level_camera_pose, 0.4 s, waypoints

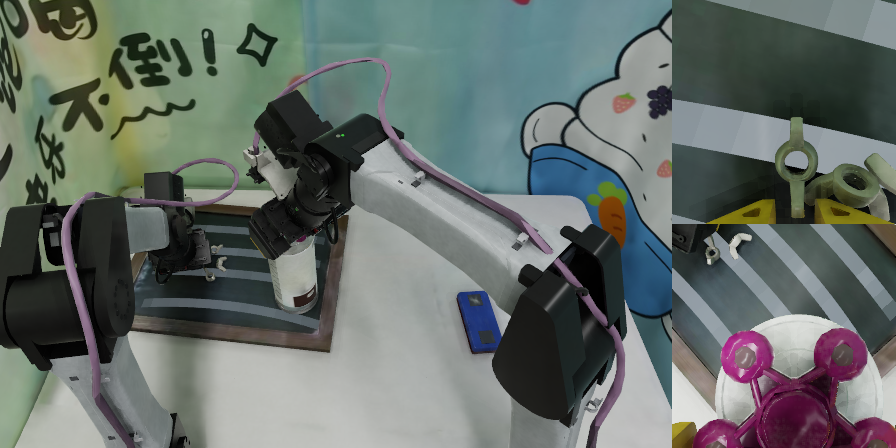R -69 513 437, -33 87 36, 73 -1 68, 74. L -282 704 523, -11 88 46, 97 0 22, 15. Camera 726, -1 76 65, 100 1 0
R483628359467587536573499568074 L430676381489588546597500522015

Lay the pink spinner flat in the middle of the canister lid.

R482634360469589535574500567068 L430676381489588546597500522014
